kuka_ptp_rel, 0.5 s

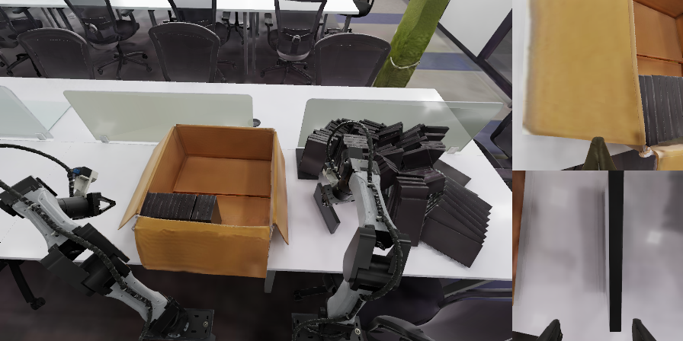R joints -8 101 91 -68 -6 -22, 371 -263 160, 21 7 -97, 25 -97 -2, 54. L joints 56 107 106 -88 43 50, 287 456 231, 57 -37 -73, -3 -90 43, 0. Camera -88 -11 890, 63 2 -78, 4 -100 1

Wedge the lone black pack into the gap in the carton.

R: PTP_REL {A1 -1.56, A2 0.83, A3 -1.21, A4 2.15, A5 -0.34, A6 -2.02}
R: GRIP(55.3)
